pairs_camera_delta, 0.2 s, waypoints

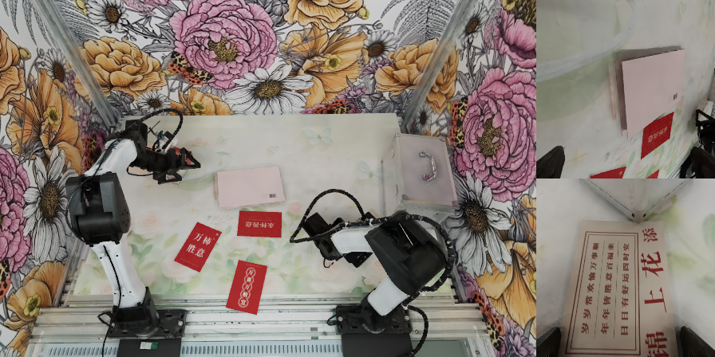R 276 188 1014, 60 -1 80, 59 68 -43, 95. L -257 -23 1027, 66 24 71, 74 -39 -55, 94. Camera 966, 0 -54 -84

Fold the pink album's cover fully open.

R: position x=-5 y=+5 z=+5 rotation rx=-0.8 ry=-2.0 rz=+2.0 grip=+1 | L: position x=+68 y=+14 z=-25 rotation rx=-2.3 ry=+8.0 rz=-4.6 grip=+1
